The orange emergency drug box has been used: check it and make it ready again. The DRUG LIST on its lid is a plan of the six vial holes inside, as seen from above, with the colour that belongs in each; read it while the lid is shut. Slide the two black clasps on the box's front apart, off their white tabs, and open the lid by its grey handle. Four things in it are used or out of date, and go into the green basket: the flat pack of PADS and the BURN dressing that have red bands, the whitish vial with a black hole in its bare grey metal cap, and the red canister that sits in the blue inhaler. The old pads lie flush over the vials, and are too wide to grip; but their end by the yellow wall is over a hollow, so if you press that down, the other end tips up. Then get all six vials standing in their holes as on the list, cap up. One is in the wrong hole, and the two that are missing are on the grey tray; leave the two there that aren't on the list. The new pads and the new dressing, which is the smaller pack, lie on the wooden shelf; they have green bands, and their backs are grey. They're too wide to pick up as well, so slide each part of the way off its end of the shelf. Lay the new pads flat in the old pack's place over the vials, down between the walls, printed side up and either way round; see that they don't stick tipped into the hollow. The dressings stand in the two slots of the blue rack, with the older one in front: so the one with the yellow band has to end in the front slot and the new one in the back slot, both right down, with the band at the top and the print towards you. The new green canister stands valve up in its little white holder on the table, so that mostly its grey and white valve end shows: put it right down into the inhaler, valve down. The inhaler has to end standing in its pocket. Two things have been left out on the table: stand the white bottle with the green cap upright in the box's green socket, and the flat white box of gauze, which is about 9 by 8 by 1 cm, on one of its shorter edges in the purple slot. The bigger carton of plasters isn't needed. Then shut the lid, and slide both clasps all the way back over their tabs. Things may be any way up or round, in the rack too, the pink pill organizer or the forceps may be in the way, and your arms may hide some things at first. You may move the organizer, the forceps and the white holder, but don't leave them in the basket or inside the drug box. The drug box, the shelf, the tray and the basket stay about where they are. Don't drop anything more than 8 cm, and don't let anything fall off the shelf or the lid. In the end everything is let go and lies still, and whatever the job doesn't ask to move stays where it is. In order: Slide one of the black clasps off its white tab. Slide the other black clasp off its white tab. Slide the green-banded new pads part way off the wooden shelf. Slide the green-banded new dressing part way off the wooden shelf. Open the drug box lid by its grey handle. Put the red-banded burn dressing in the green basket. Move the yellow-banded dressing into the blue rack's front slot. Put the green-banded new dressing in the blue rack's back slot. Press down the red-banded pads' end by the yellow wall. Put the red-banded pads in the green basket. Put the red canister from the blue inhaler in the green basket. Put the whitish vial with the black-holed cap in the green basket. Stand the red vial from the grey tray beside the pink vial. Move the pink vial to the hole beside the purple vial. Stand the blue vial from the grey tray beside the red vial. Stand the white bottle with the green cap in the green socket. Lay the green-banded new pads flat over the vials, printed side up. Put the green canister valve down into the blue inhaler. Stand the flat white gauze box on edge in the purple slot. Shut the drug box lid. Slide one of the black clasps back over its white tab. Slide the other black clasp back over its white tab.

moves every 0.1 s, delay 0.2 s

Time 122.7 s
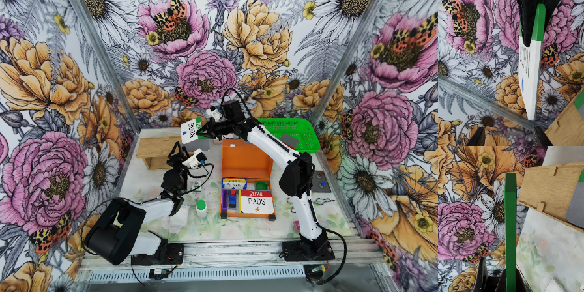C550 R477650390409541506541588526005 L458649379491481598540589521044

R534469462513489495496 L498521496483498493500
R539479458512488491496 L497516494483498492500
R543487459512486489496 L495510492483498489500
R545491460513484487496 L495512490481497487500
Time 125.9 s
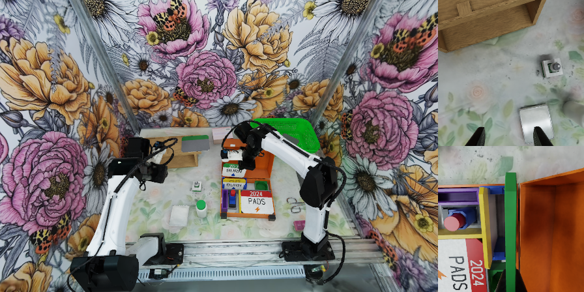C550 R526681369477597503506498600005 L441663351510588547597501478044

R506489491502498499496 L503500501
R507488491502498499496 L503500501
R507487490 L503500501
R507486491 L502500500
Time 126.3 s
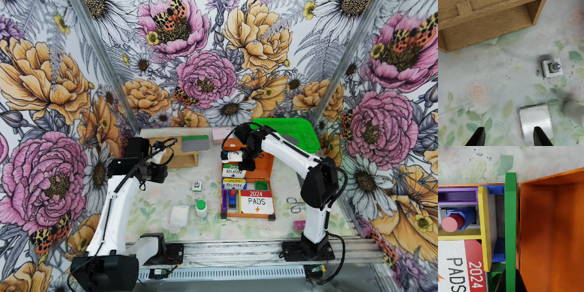C550 R526682369477597504506497600005 L441663351510588547598500478044

R507486490 L502500499
R506488491
R505494493
R504500495
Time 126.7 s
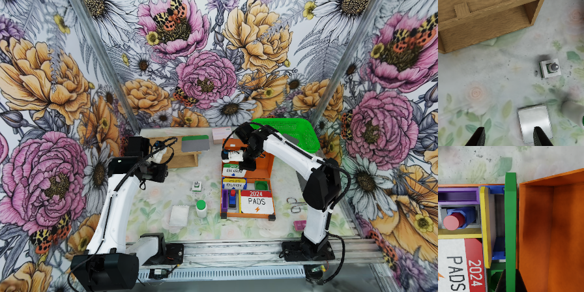C550 R526679368476597507505494600005 L441663352511588546597500477044

R502503498
R501502500
R500502500
hold
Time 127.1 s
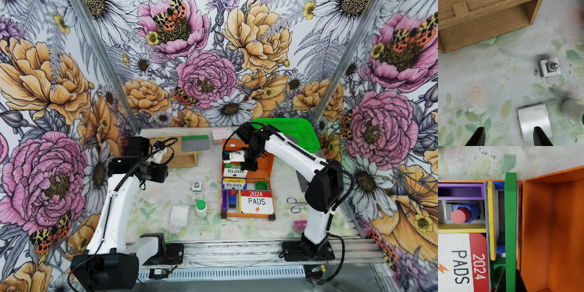C550 R527678367478597506504495600005 L441663351512588546597500476044

R499502501
R499502501
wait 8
R500505500498500499496
R500507501
R499510502497500498496
R499511502497500498496
R499511503497500498496
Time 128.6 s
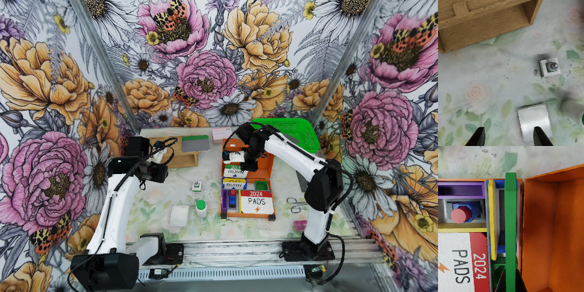C550 R527680367479598505504496600005 L441663351512588546597500476044

R498506503
R499502503
R499500503
R499499502
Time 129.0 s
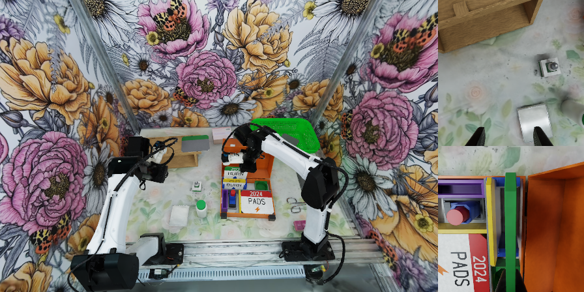C550 R527683367481598502504499600005 L441663351512588546597500476044

R499499502
R499499503
R499499502
R499499502
R499498502
R499498502
R499498502
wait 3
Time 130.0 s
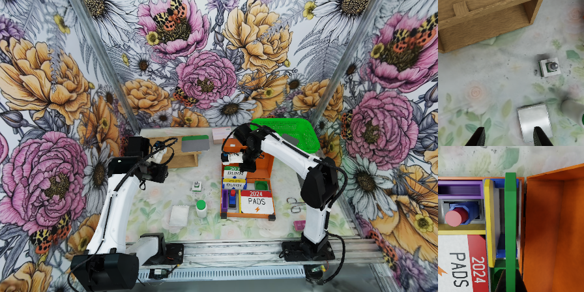C550 R527683368480598503504498600005 L441663351512588546597500476044

hold
R500501499
hold
R501502499
R501503499499501499496
R501504499
R500506499
R500507500498500499496
R500509500498500498496
R500510501497501498496
R500508501
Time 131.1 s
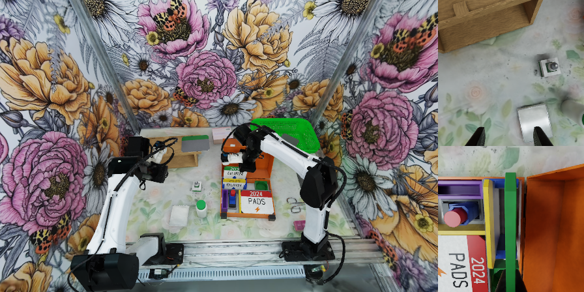C550 R527684368481598501504499600005 L441663351512588546597500476044

R500506501
R499506501499500499496
R498507502
R498510502
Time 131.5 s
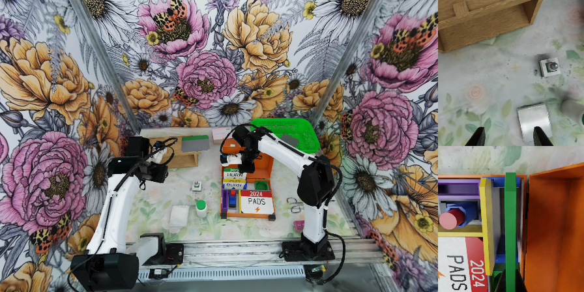C550 R526686368483598499504501600005 L441663351512588546597500476044

R498507502
R499507502501501501496
R499509501
R500510500
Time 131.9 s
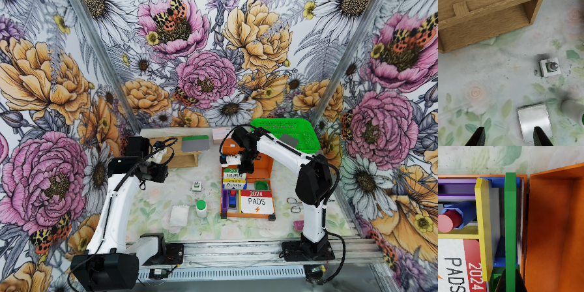C550 R526688368483599498504502600005 L441663351512588546597500476044

R500510500
R500510500502501501496
R500510500
R500509500
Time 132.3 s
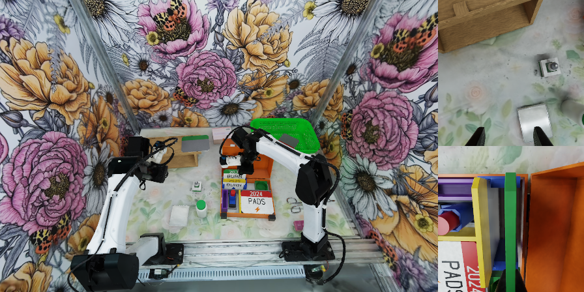C550 R526691368483599498504502600005 L441663351512588546597500476044

R499506502
R500505501
R500506500
R500507500
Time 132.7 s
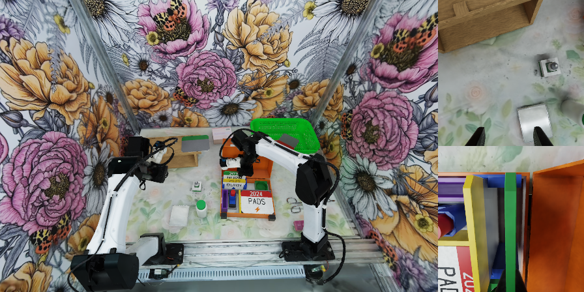C550 R526694368483599498504502600005 L441663351511588546597500476044

R500506500
R500507500
R500507500
R500507500
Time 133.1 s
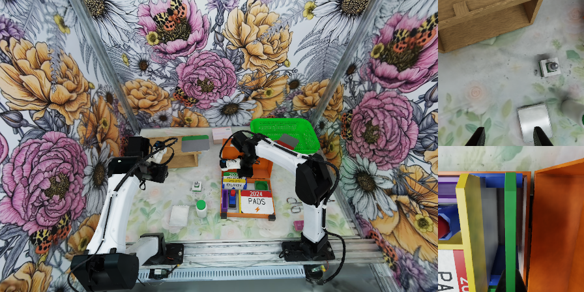C550 R526697368483599499504502600005 L441663351511588546597500476044

R501507499
R501508498
R502508497
R501504498
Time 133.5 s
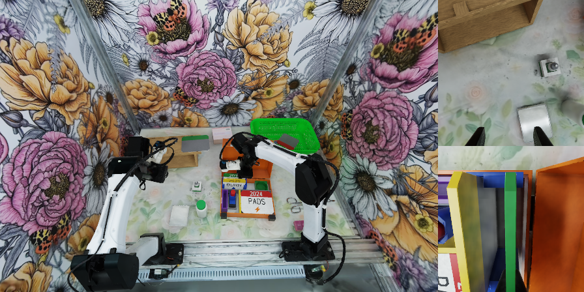C550 R526699368483599499504502600005 L441663351511588546597500476044

R502503497
R502503498
R502503498
R502503498
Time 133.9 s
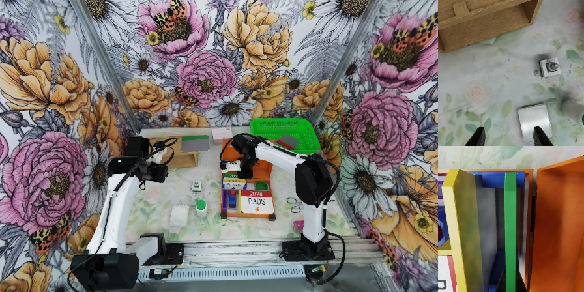C550 R526699368483598499504501600005 L441663351511588546597500476044

R502503498
R501503498
R501503498
R501503499
R501503498
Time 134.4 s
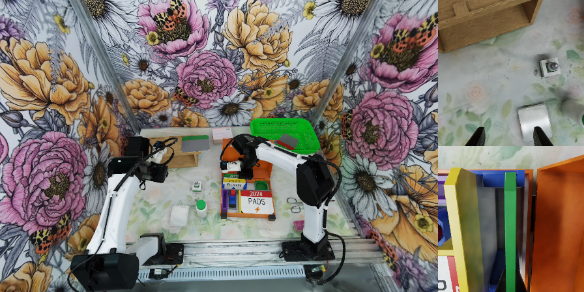C550 R526699368482598500504501600005 L441663351511588546597500476044

R502504497499500499516 L500500500500500500460
R503504496499500498516 L500500500500500500460
R507491494498500497513 L499500500500499500475
R510476493497500497500 L499500500500498500500
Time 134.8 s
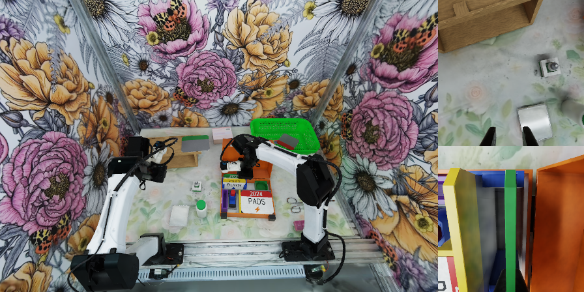C550 R526700368482598500504500600019 L441663351511588546597500476001

R511467493497500497500 L514503502497499499500
R511461494 L529506504494499498500
R511462493 L538508505492500497500
R513459493 L539509504491499497500
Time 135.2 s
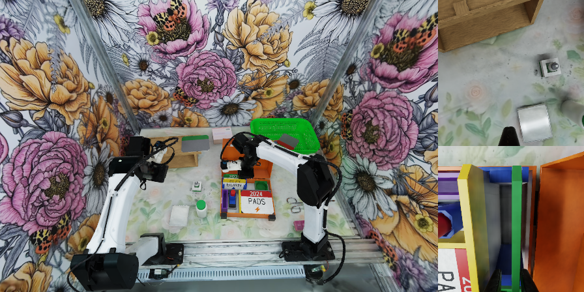C550 R527695367484599498504503600019 L445664352512589544597499475000

R514455493499500500500 L538509503492498497500
R514452493 L539509502492498498500
R514452495498504502500 L540510500492498499500
R514452496496507504500 L540510500492498500500
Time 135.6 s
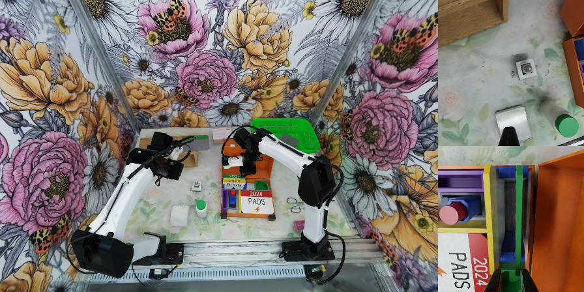C550 R529686366484599497504504600019 L460667354517592535595494471000

R513453497494510506500 L539510499493498500500
R511457504497511509500 L538511498493498501500
R507463509499511511500 L538512497493498501500
R504468514501511512500 L538511497494499502500
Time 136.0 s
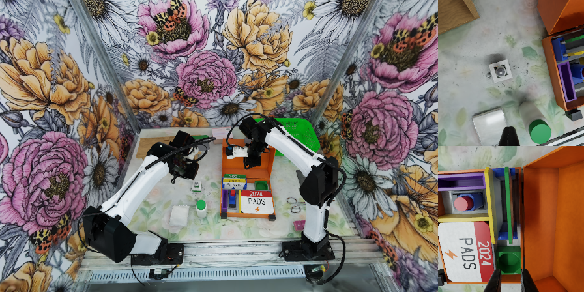C550 R532672369478598499511503599019 L474671354518595527594491468000

R504467515502511514500 L538512496494499503500
R503466515501512515500 L538512494495499503500
R504467513500512516500 L537513493495499504500
R507467510499512516500 L536514491495499504500
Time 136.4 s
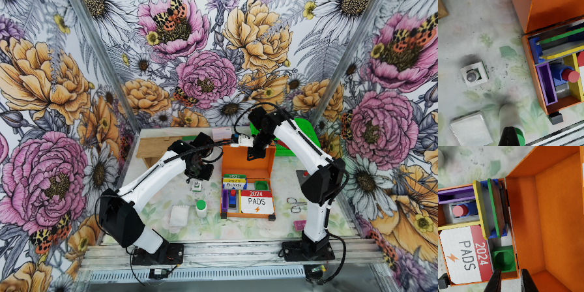C550 R534664375468595504522503598019 L488674353517596520593491465000

R510471506497513516500 L536515490495499505500
R512472503496512515500 L534515489495499505500
R514473498495512515500 L533516487495499506500
R516473493495512514500 L532516486495499507500
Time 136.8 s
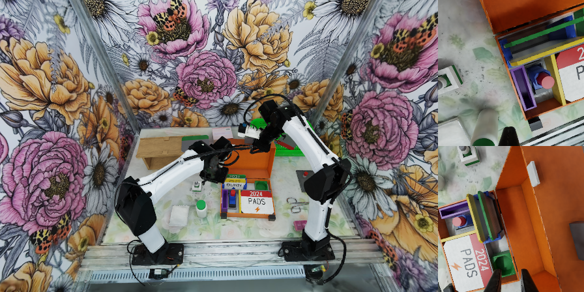C550 R538660380458590507534509594019 L502678350515598516592491463000

R517475489494512514500 L530517484495499508500
R518482483492512513500 L529518483496499508500
R518489481490511512500 L528519481497499509500
R517493480489511511500 L527518481497500509500
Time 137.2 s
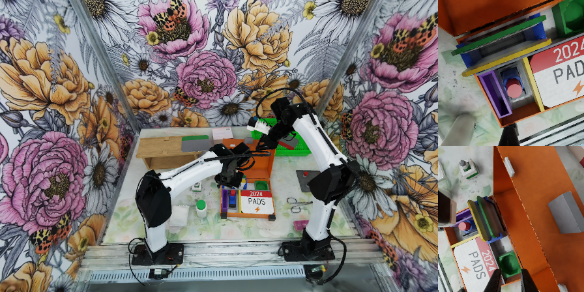C550 R544656379449586508545519588019 L516683347512599512592493461000

R517496479489511511500 L527520482498500508500
R517498476488511511500 L526522483498500507500
R514497478489510510500 L519521486499500507500
R513499476488511511500 L510526491499499506500
